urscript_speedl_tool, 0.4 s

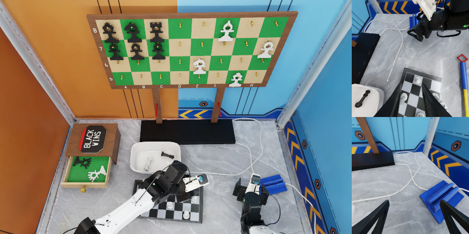R 324 1049 362, 30 39 87, 95 -6 -30, 94. L 68 967 317, 66 72 22, 20 11 -97, 40. Camera 1129, -1 82 57, 100 1 0

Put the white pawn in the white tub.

speedl(in_tool([0.000, 0.000, 0.000, 0.00, 0.00, 0.00]), a=5) # right
rq_move(0) # right
speedl(in_tool([-0.011, 0.002, 0.032, -0.05, -0.05, 0.00]), a=5) # left
rq_move(148) # left
